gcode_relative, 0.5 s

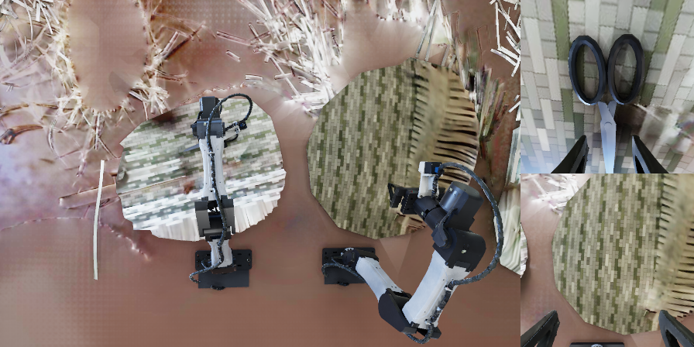R 275 -278 306, 46 0 -89, -1 -100 -1, 93. L 428 268 34, 0 0 -100, -93 -37 0, 42. Camera 314 222 1143, 0 -10 -99, 1 -99 10

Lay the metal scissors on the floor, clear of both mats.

T2 G91 G1 X-0.3 Y-0.9 Z-12.6 A0.0 B0.0 C0.0 S42.0
